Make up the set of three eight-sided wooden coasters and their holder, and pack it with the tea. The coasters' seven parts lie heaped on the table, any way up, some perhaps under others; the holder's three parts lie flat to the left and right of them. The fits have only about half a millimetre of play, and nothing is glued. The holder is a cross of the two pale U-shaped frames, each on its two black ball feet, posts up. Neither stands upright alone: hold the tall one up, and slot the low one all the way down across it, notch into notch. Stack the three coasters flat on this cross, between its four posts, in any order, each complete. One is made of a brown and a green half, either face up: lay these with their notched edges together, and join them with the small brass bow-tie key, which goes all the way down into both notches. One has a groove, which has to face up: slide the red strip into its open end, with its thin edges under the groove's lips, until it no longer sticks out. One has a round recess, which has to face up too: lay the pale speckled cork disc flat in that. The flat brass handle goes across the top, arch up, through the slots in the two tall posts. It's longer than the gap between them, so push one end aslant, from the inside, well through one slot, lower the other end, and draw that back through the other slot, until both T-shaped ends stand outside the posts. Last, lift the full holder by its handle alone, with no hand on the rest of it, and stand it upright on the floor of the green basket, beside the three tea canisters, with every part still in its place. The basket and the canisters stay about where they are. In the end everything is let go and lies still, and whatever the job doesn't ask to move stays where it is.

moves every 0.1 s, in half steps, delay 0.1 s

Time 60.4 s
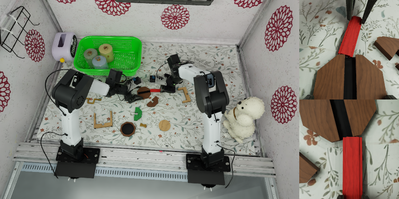C562 R517725384458591506504495600019 L487729384582554517521499402075

R501506486492498503500
R505506486492498503500
R503506486492498503500
R503506484492498503500
R503506484492498503500
R503504486492498503500
R503504486492498503500
R503506488492498503500
R503504490494500502500
R503504492
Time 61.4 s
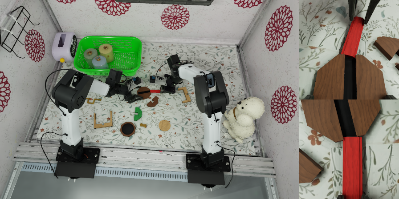C562 R517725382458591505503497600019 L487729384582554517521499402075

R504504494
R504504496
R502504496
R502504494
R500504494
R500504494
R500504494
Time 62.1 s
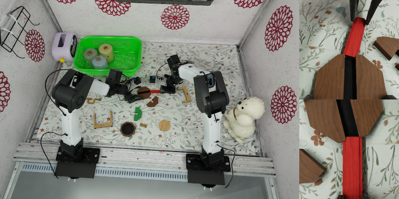C562 R516725382458591504503497600019 L487729383582554516520498402075

R502504494
R502504494
R500504494
R502504496
R502502496
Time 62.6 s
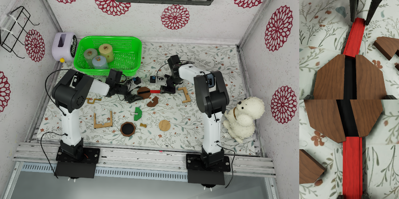C562 R516726382457590504503497600019 L487729383582554516520498402075

R504502496
R502504496498492498500
R502504498496486498500
R500504500496480498500
R500502502496478498500
R500498502498478498500
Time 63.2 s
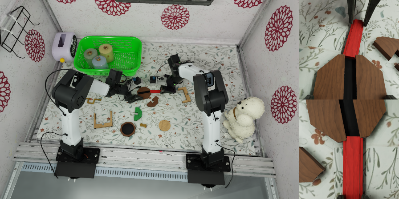C562 R516727383456590500496498600019 L488729383583554516520498402075

R500498504498478496500
R500498504498478496500
R500498506498480496500
R496498506500482498500
R492496507500482498500
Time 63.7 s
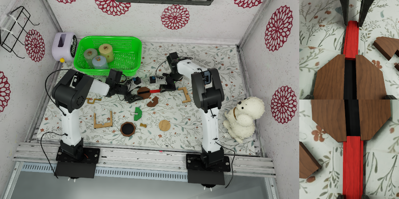C562 R516727385457590494483498599019 L488729383583554516520498402075

R492496505500488498500
R490496501500492498500
R490496499
R486496499
R482494497
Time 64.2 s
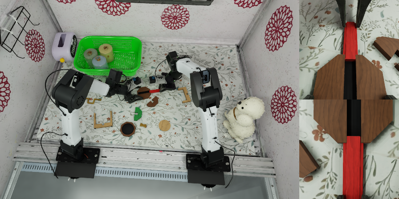C562 R515727385457590492479498598019 L488729383583554516520498402075

R482494497
R484496497
R488496499
R490496499
R490496499
R490494499
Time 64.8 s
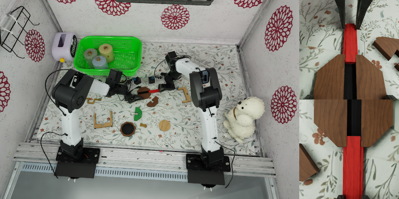C562 R514727385457590492478498598019 L488729383583554516520498402075

R492496499
R496496500
R498496500
hold
hold
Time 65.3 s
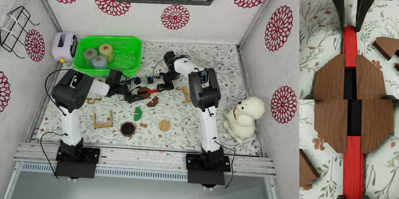C562 R513727385458590492477498597019 L488729383583554516520498402075

hold
hold
L500500502502500500514
L500500502502500500513
L500500502500500500509
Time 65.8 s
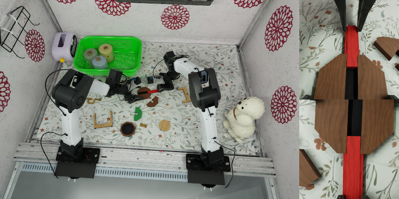C562 R513727384458590490477500597019 L487729384582554517521499402088

R501498508
R501498508
R501498508
R501498508 L500500498
R501498508 L500500496
R501498508 L490496495
R501498508 L481494493
R501498508 L483494493
R500498506 L479494490
R500498506 L477494490
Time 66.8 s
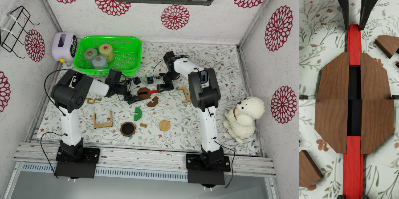C562 R513727385458590491477499597019 L486729384582555518522499402088

L477496486
L479496486
L481498483500506498500
L481498483500506498500
L483498483498506498500
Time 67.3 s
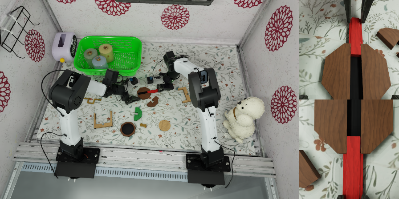C562 R513727385458590491477499597019 L482730383581555519523500403088

L489498485498506496500
L493498484498506496500
L495498484498506496495
L497498484498506498495
L497496486496506498490
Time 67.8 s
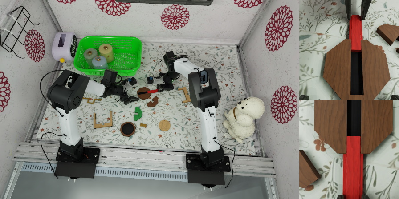C562 R513727385458590491477499597019 L481730383581555519522500403083

L497496486496504498490
L499498490498504498490
L500498494500502498490
L502498498500502498490
L500498502500500500490
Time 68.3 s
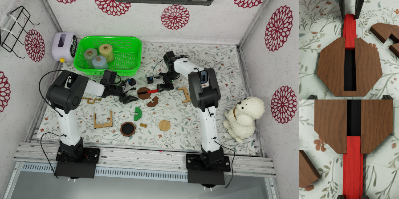C562 R513727385458590491477499597019 L481729381582554516520498402065

L500498502500500500490
L500498504502500500490
L500498504502500500490
L500498504502498500490
L500498504502498500490
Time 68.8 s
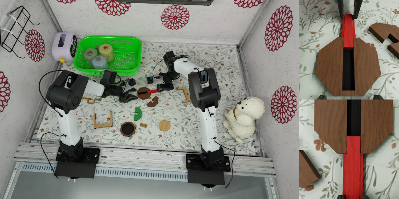C562 R513727385458590491477499597019 L481729381582554516520498402047

L500498504502500500490
L500498504502500500490
L500498504502500500490
L500498504502500500490
L502498502500500500490
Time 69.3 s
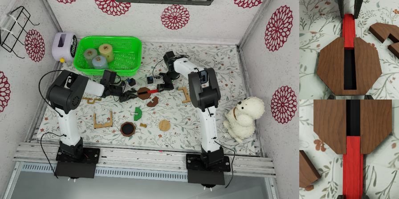C562 R513727385458590491477499597019 L481729381582554516520498402029

L502500502500500500490
L502500502500500500490
L502500502500500500490
L502500500500500500491
L502500500500500500493
